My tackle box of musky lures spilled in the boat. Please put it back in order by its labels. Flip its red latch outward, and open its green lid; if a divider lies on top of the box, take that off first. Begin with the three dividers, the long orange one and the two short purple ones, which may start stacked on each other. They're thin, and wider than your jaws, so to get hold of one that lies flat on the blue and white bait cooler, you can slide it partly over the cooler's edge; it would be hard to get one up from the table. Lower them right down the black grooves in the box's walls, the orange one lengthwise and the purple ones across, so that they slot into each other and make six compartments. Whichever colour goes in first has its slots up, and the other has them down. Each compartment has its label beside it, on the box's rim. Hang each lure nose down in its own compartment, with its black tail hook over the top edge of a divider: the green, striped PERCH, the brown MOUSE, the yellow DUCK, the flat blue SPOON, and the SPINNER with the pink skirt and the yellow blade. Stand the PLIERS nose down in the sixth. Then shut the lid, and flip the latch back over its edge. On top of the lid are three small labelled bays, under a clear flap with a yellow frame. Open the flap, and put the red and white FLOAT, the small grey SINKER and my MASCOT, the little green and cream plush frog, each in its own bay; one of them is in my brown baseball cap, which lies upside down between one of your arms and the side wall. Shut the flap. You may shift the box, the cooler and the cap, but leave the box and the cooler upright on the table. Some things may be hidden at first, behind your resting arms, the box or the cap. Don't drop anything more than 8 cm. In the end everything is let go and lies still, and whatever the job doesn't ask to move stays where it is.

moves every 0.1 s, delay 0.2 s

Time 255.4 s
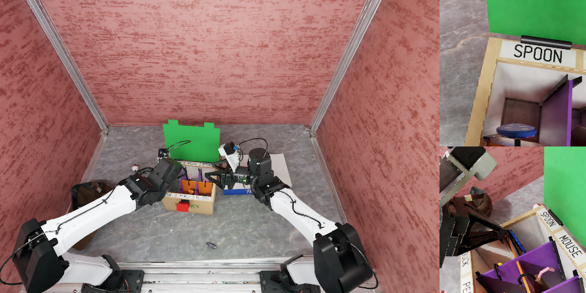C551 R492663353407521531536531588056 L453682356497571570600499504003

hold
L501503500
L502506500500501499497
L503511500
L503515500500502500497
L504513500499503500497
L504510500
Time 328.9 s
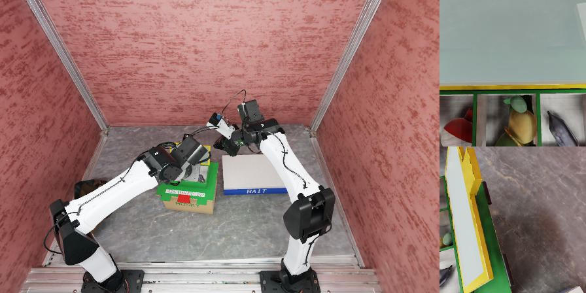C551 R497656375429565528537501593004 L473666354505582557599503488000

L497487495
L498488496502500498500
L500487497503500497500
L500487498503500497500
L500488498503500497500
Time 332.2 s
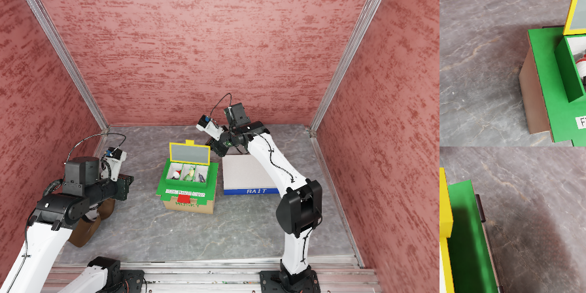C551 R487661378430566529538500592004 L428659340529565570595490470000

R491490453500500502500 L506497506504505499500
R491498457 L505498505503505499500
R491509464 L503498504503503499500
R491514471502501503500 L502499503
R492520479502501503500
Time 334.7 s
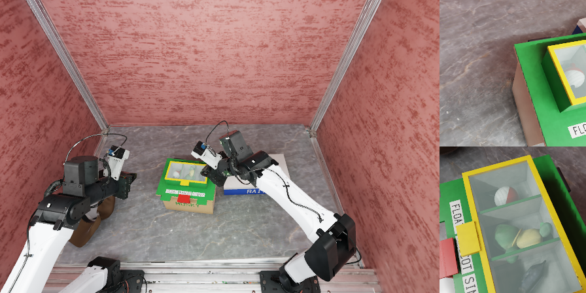C551 R486662350430566528538501593004 L430658342534561572593491464000

R500498500
hold
hold
hold
hold
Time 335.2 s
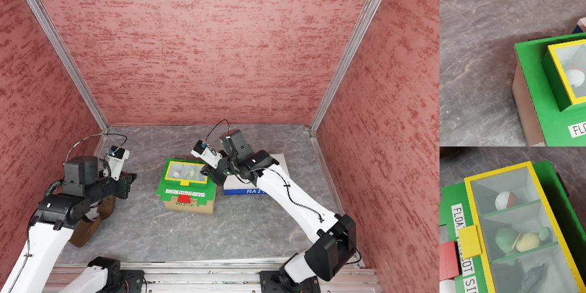C551 R486661350429565527537501593004 L430658342534561572593491464000

R515496502501504501540
R530492503502509501540
R543491503502512502538
R546495500501514502518
R531505499498510500510
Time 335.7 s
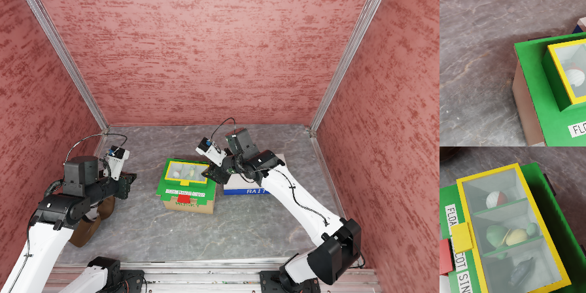C551 R494656351429562535543498590051 L430658342534561572593491464000

R514512499496505499500
R503516500495503498500
R501518500494502498500
R501518501494502498500
R501518501494502498500
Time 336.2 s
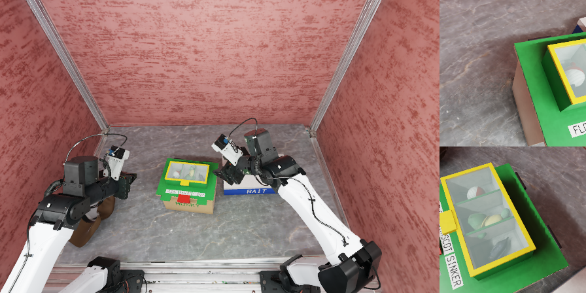C551 R501653351431559541549496587060 L430658342534561572593491464000

R501515501495502498500
R500511501496502499500
R500506501
R500502501
hold
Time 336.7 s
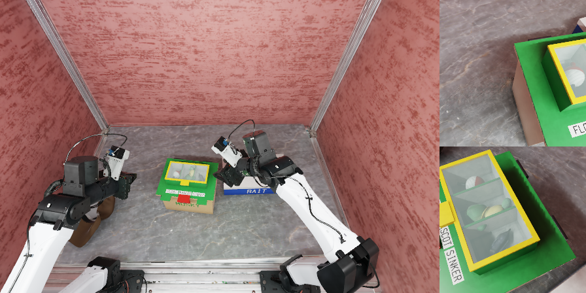C551 R501657351432562539550501587060 L430658342534561572593491464000

hold
hold
hold
hold
L500500500500500500540
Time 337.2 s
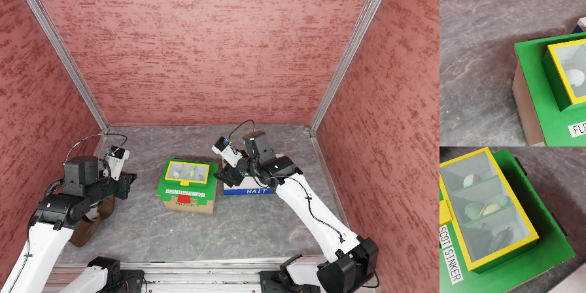C551 R502657351432562539551501586060 L430658342534561572593491464000

L500500500500500500540
L500500500500500500540
L500500500500500500521
L500500500500500500513
hold
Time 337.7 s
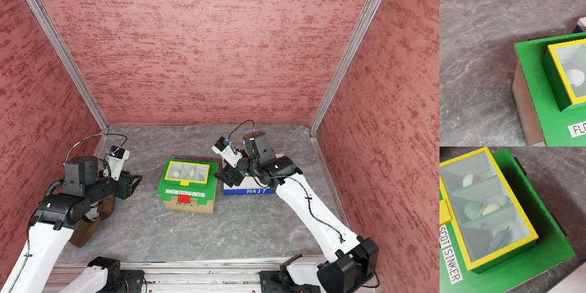C551 R502657351433562539551501586060 L430658342534561572593491464056

hold
hold
hold
hold
hold
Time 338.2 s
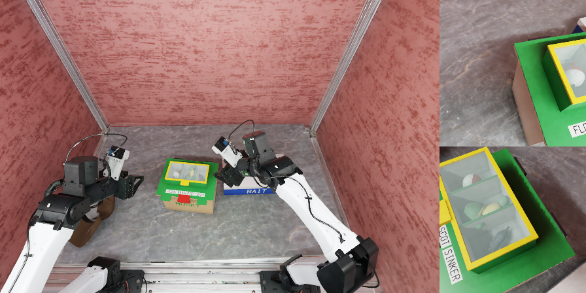C551 R502657351433562539551501586060 L430658342534561572593491464059

hold
hold
hold
hold
hold
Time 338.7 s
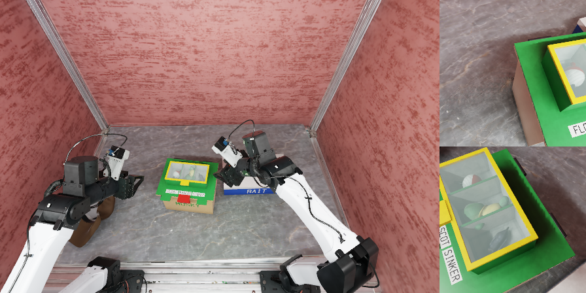C551 R502657351433562540551501586060 L430658342534561572593491464059

hold
hold
hold
hold
hold
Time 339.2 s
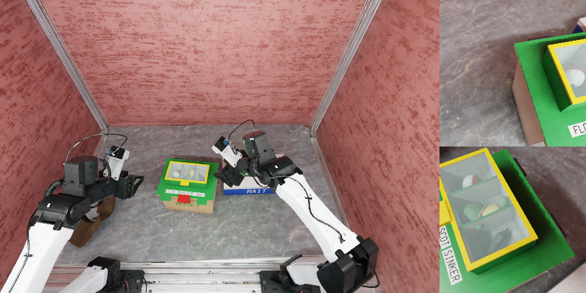C551 R502657351432562540551501586060 L430658342534561572593491464059

done
